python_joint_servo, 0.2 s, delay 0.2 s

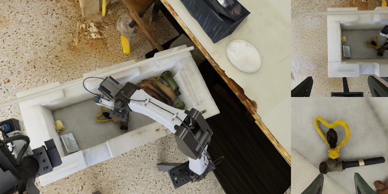R joints 31 121 92 -58 -2 -19, 350 -17 220, 2 5 -100, 76 -65 -2, 53. L joints 12 77 98 -85 6 11, 272 272 489, 46 -1 -89, -1 -100 0, 92. Camera 176 101 1095, 21 -27 -94, -38 -91 18
right.servo_j([0.533, 2.112, 1.604, -1.021, -0.037, -0.332])
right.gripper.move(0.053)
left.servo_j([0.212, 1.346, 1.710, -1.476, 0.102, 0.198])
left.gripper.move(0.092)

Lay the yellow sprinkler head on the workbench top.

right.servo_j([0.567, 2.151, 1.602, -1.000, -0.016, -0.352])
